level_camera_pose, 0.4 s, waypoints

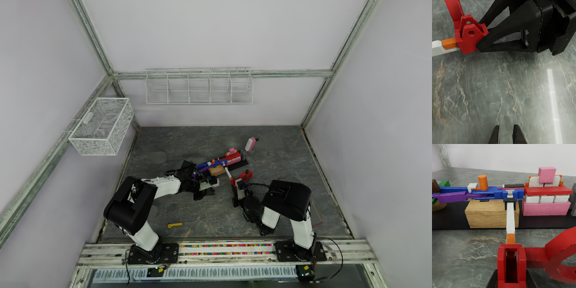R 104 821 399, -39 24 89, 92 0 40, 20. L -12 815 364, 77 64 5, 7 -1 -100, 13. Camera 871, 1 77 64, 100 -1 0
R526705350461524589592500540020 L497704341577564505507499400013

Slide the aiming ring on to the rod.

R524705354461524589592500540007
